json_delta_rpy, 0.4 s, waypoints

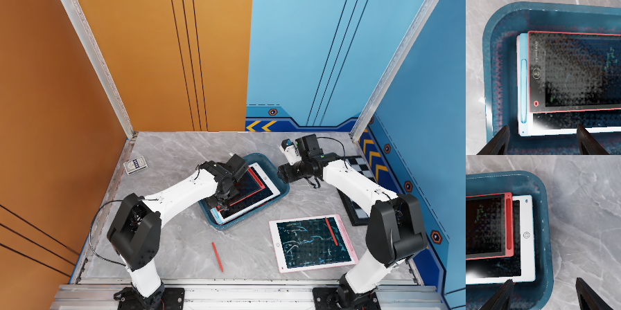R 409 -156 135, 48 26 -84, 43 -90 -3, 66. L 311 102 118, 34 8 -94, 50 -86 11, 70. Camera -126 54 875, 64 0 -77, 0 -100 0

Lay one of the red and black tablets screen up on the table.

{"right": {"position": {"x": 0.4, "y": 43.4, "z": -9.9}, "rotation": {"roll": -1.5, "pitch": 8.9, "yaw": 2.6}, "grip": 0.71}, "left": {"position": {"x": 0.1, "y": 0.2, "z": 0.1}, "rotation": {"roll": 0.0, "pitch": 0.0, "yaw": 0.1}}}
